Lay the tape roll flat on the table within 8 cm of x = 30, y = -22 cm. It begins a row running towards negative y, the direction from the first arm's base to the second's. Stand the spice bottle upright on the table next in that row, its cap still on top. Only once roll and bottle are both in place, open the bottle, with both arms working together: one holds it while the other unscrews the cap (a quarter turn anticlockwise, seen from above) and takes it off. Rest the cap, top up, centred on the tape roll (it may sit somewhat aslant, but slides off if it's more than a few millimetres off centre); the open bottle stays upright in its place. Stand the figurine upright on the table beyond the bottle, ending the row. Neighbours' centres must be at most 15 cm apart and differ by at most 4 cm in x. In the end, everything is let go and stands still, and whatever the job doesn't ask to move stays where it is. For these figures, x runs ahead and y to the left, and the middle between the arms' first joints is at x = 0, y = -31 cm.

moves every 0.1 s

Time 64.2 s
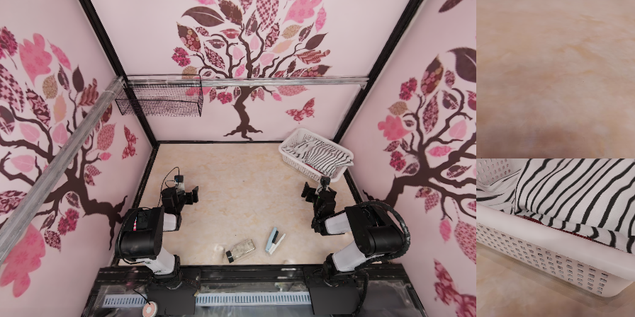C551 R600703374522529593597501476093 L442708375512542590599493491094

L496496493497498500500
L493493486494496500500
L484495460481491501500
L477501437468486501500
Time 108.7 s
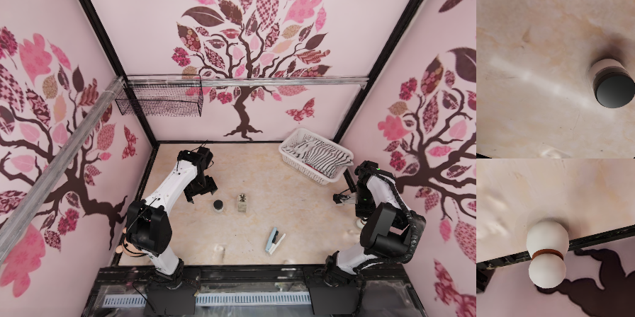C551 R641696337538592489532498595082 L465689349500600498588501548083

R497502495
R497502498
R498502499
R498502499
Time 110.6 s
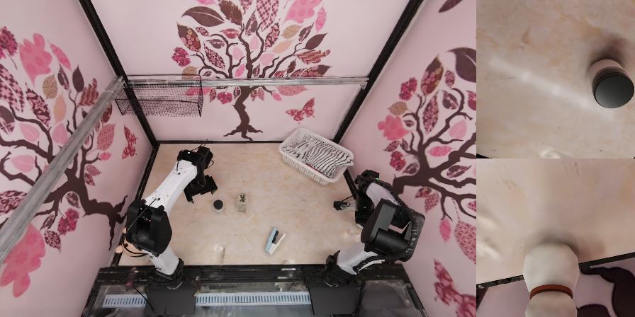C551 R645709334538592489532498595082 L465688349500600498588501548083

R517529502501499499500
R515524503
R514520504502499498500
R512519502
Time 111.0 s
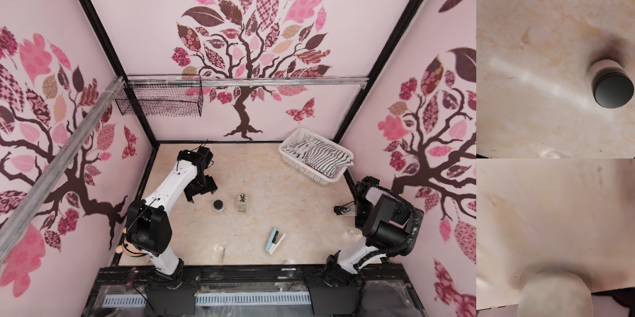C551 R648717333537592488532499595082 L465688349500600499588501548083

R510517500500500499500
R507515497499500500500
R505510498499500500487
R504506499500500500487
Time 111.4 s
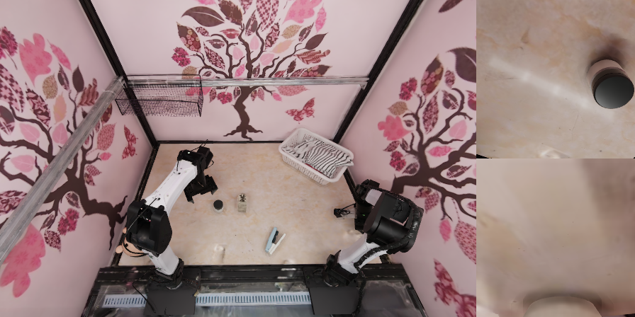C551 R649721331537592487533500595074 L465688349500600498588501548083

R504503501500500500492
R504502501
R503502501
R503502502
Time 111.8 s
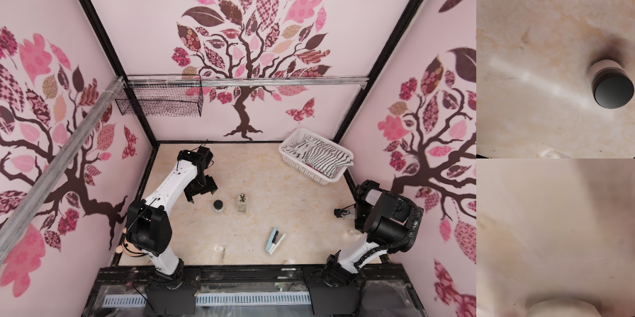C551 R650722331536592487533501594070 L465688349500600498588501548083

R503501502
R503500502
R503498503
R502498503
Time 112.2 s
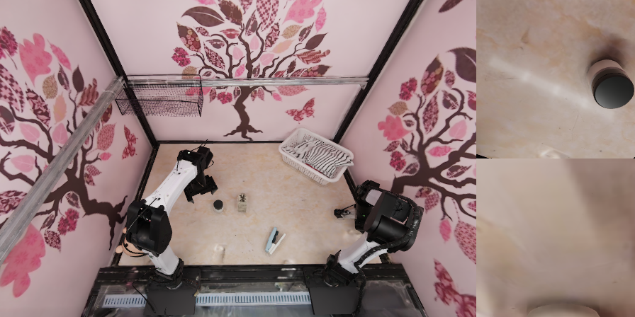C551 R650722331536592487533501595070 L465688349500600498588501548083

R501498502
R501498502
R501498502
R501498502
R501498502
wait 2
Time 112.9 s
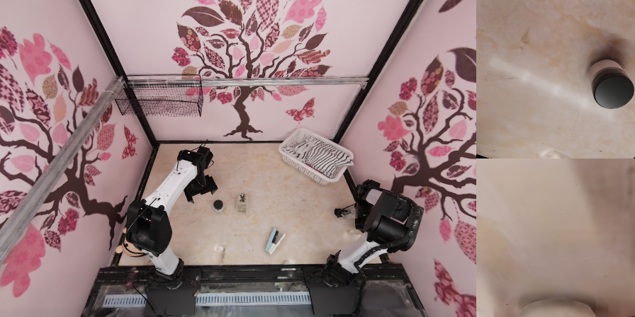C551 R650722332537592487533500595070 L465688349500600498588501548083

hold
hold
R499500500500500500460
R500500500500500500460
R500500499500500500460
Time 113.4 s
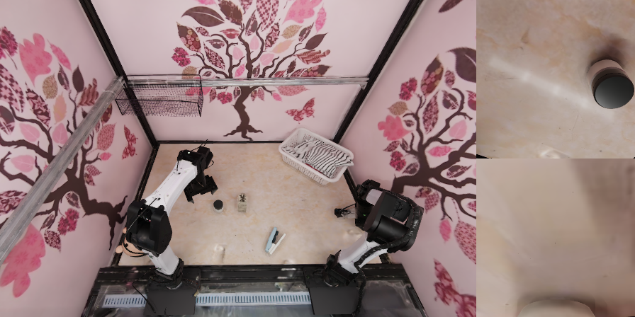C551 R650722332537592487533500595045 L465688349500600498588501548083

R500500499500500500460
R499500499500500500460
R500500500500500500460
R500500499
R500500499
hold
R499500500
R497493500500503500490
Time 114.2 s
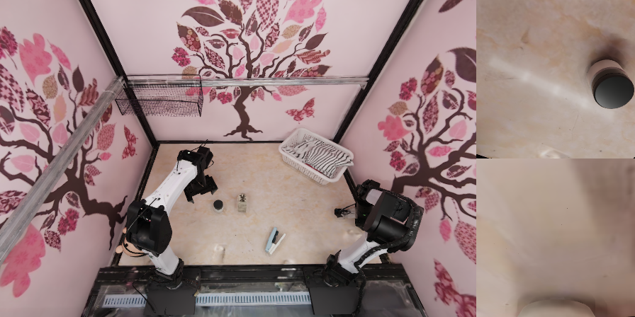C551 R650722332537592487533500595045 L465688349500600498588501548083

R494486501500506500490
R480472500500517500490
R468461499500527500490
R445464499500536499490
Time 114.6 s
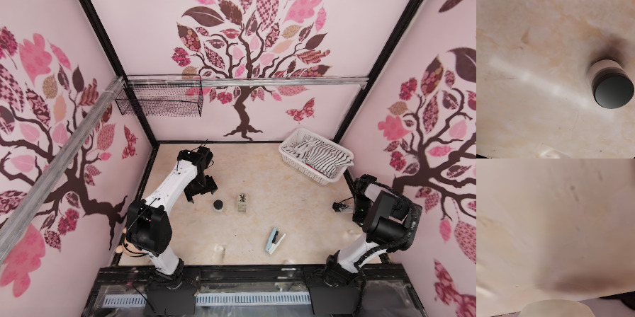C551 R645715334534593484545499589045 L465688349500600498588501548083

R428473495499543499490
R414485492497544500490
R410491492496544500490
R412495496495542500490
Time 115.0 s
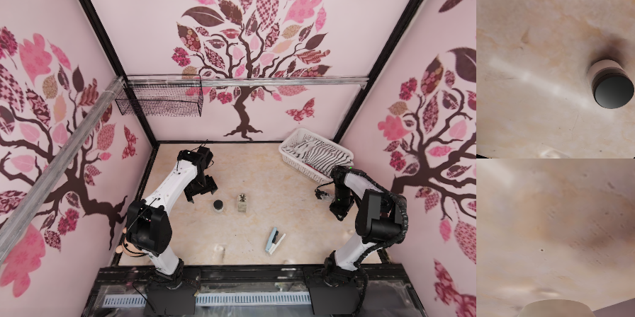C551 R622710338528593477568498573045 L465688349500600498588501548083

R414497499495540500490
R416496500494538499490
R416495501494536499490
R417495501493535498490
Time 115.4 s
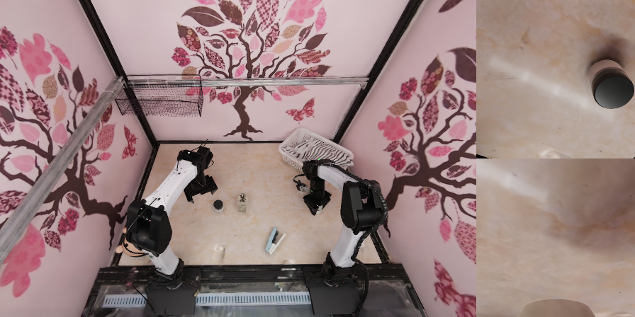C551 R591710344519593469587498549045 L465688349500600498588501548083

R417495500493534498490
R418495499492534497490
R418494498492534497490
R419495501493532498490
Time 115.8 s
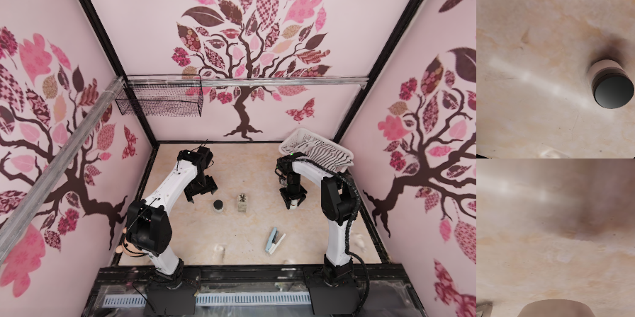C551 R564710349511593465597499525045 L465688349500600498588501548083

R420497504494529498490
R429506510497521501490
R438515515500514503490
R464524504498509501490
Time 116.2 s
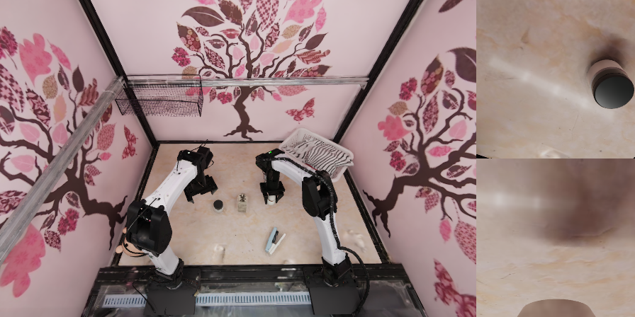C551 R543711355503594466599501511045 L465688349500600498588501548083

R484530496496506499490
R496527491495505498490
R500525490494504498490
R501520490494503499490
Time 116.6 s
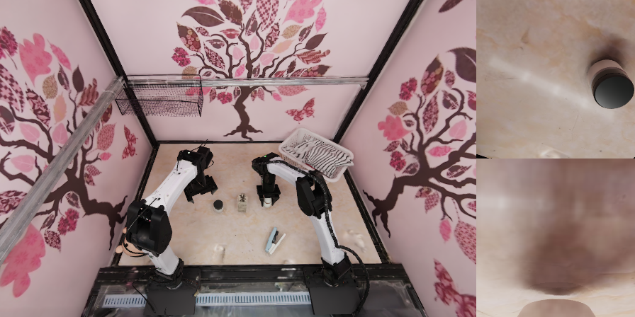C551 R539719355503594466600500508045 L465688349500600498588501548083

R501516490494503499490
R501511490495502499490
R500508491495502499490
R500507491495502499490
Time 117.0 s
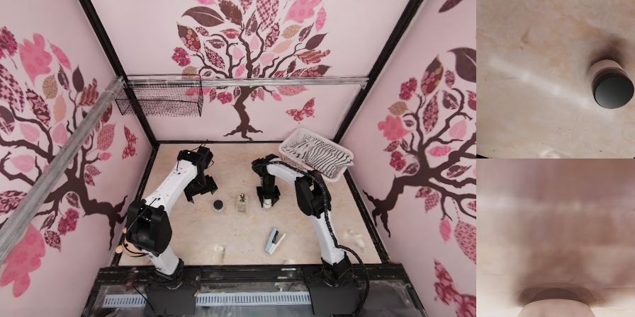C551 R539721355503594465600500508045 L465688349500600498588501548083

R500506491495502499490
R500506491495502499490
R500506491495502499490
R501506491496502499490
R501504493497501499490
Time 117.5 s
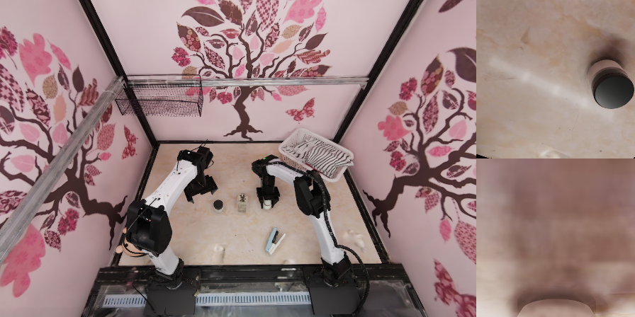C551 R539722354503593463600500506045 L465688349500600498588501548083

R501502495
R502502497
R502502498
R502502498
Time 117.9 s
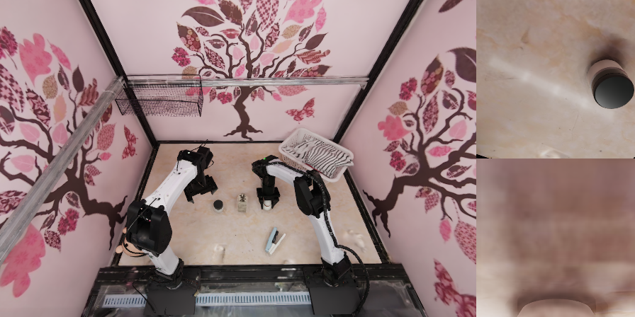C551 R539722353502592461600500505045 L465688349500600498588501548083

R502502499
R502502499
R502502499500500499514
R502502499500500499509
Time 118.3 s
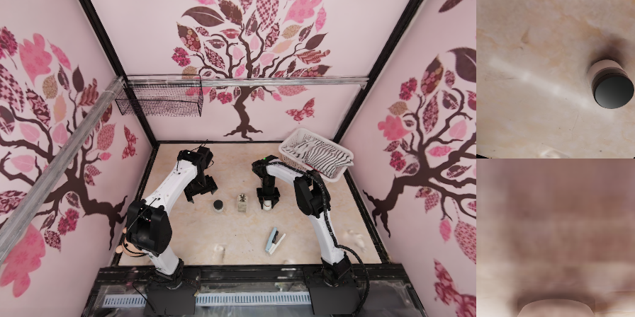C551 R539722353502592461600500505050 L465688349500600498588501548083

R502502499500500499508
R500500502
R499499504
R499499503
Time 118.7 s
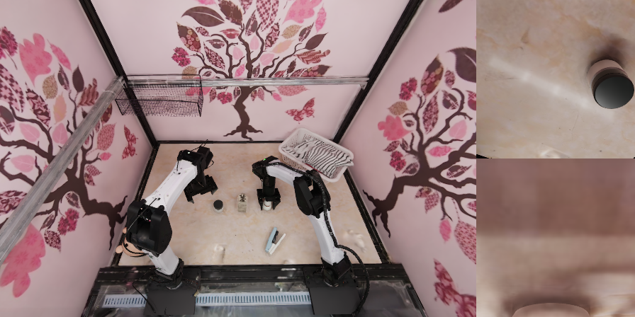C551 R540723352503592460600499505054 L465688349500600498588501548083

R499499504501499500529
R499499503501499500529
R500498503501500500516
R500498503
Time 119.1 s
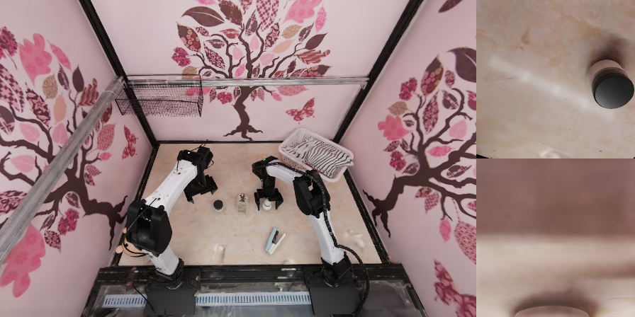C551 R540723352503592460600499505082 L465688349500600498588501548083

R500498503
R499498502
R500495502
R500493502
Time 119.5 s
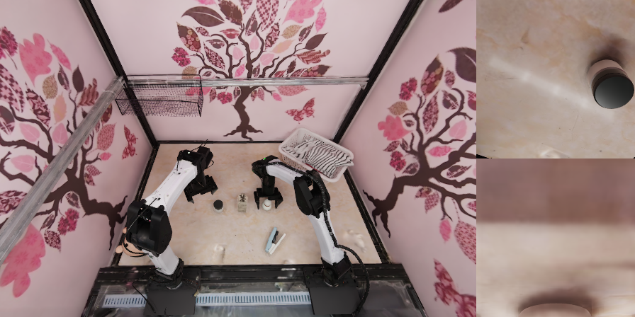C551 R539722354502592462600499505082 L465688349500600498588501548083

R502485504
R503480505499500498500
R504467505507500497500
R506456505515500497500
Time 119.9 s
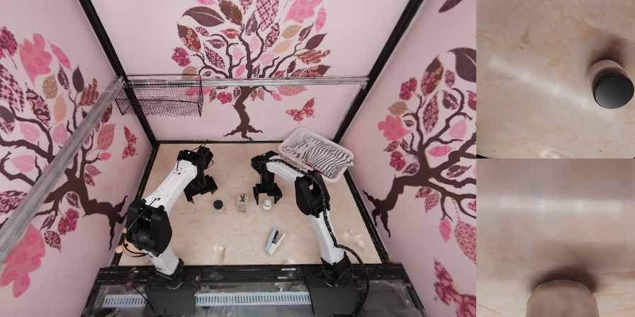C551 R539717357503594466600499505082 L465688349500600498588501548083

R512444500521500498500
R514430499526498501500
R520433493524498503500
R526444487520499503500
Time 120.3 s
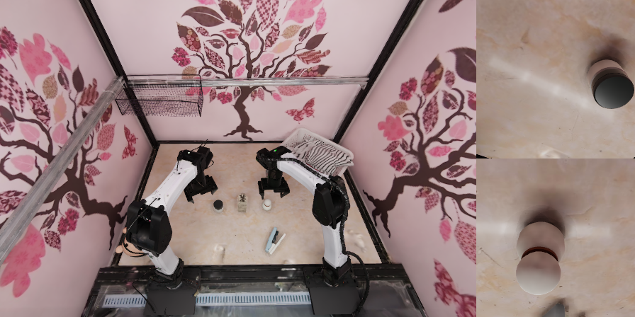C551 R543698355502599487600498506082 L465688349500600498588501548083

R525465486513501502500
R519479489509501501500
R510490498506501501500
R505496501504501501500
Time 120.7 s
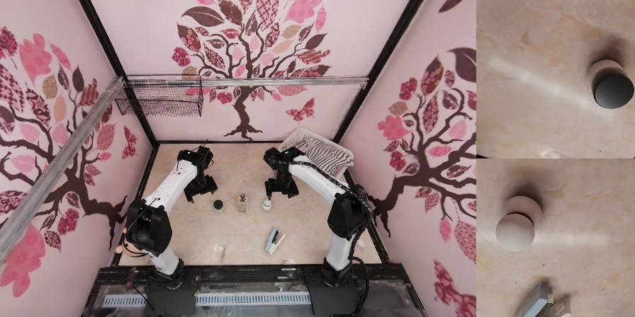C551 R548691351502600493600498506082 L465688349500600498588501548083

R503497502504500502500
R502497502504500502500
R502496502503500502500
R502494503504500502500
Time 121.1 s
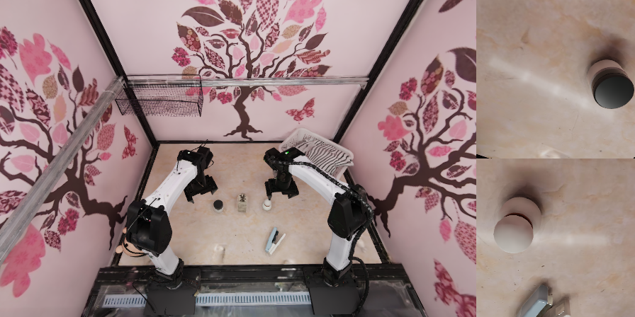C551 R549691351502600493600498506082 L465688349500600498588501548083

R501494502503500502500
R501496501503500501500
hold
hold
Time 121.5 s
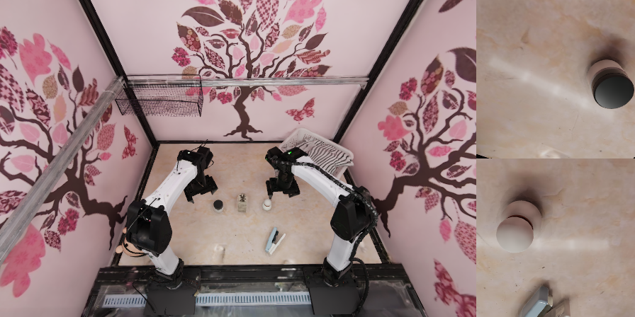C551 R549690351501600497600499505082 L465688349500600498588501548083

hold
hold
hold
hold
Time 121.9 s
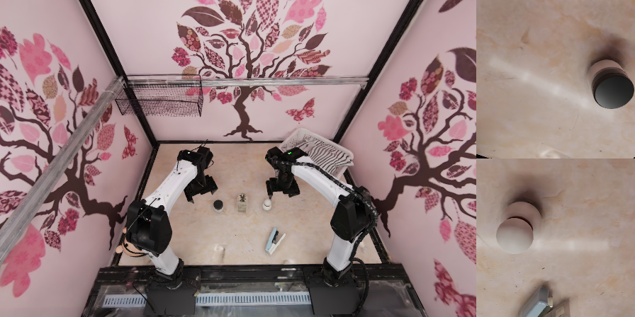C551 R549690351501600497600499505082 L465688349500600498588501548083

hold
hold
hold
hold
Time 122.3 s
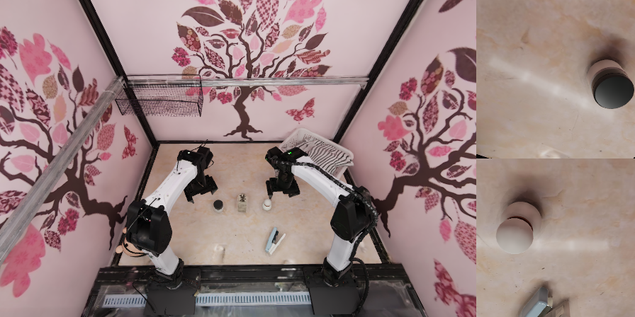C551 R549690351501600497600499505082 L465688349500600498588501548083

hold
hold
hold
hold
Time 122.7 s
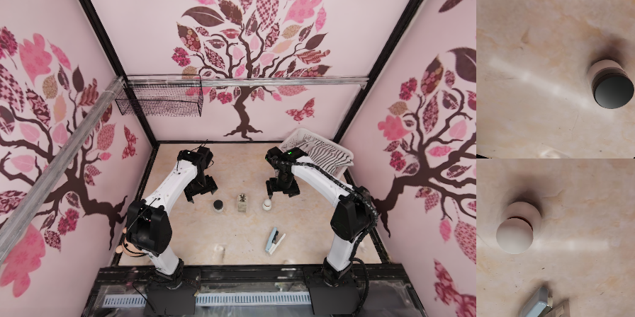C551 R549690351501600497600499505082 L465688349500600498588501548083

done
